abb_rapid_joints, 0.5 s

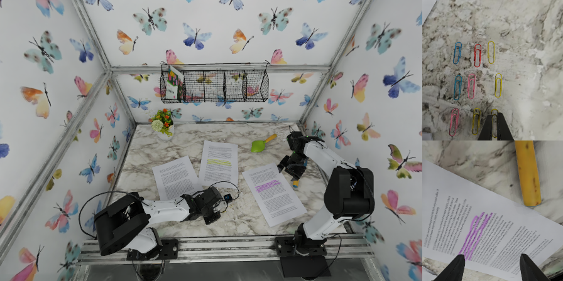R joints -1 97 71 -66 0 45, 289 -309 98, -2 1 -100, -72 -69 1, 60. L joints -60 82 31 -9 5 8, 143 37 28, 18 -47 -87, -93 -36 -1, 7. Camera -122 73 873, 63 -2 -77, -2 -100 0
T_ROB_R: MoveAbsJ [-1.2,96.8,71.2,-65.9,0.2,44.8], vmax, fine, tool0;
T_ROB_R: g_MoveTo 60.4;
T_ROB_L: MoveAbsJ [-59.6,82.2,31.3,-8.9,5.1,8.0], vmax, fine, tool0;
T_ROB_L: g_MoveTo 6.6;

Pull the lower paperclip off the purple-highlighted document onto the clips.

T_ROB_R: MoveAbsJ [-0.8,95.5,71.2,-66.9,0.8,45.2], vmax, fine, tool0;
T_ROB_R: g_MoveTo 60.1;
T_ROB_L: MoveAbsJ [-59.4,83.6,30.3,-7.8,5.7,8.5], vmax, fine, tool0;
T_ROB_L: g_MoveTo 20.4;
